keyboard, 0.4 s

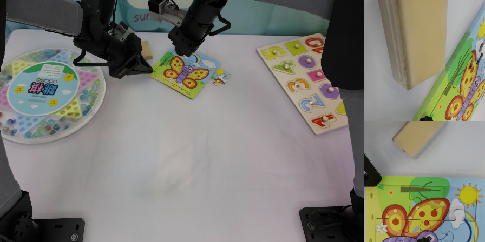R 9 469 481, -31 93 20, 53 0 85, 0. L -74 516 461, 66 73 17, 71 -68 17, 0. Camera 533, 3 86 51, 100 -3 0

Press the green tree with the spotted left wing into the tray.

R> d7 f3 s35 e2
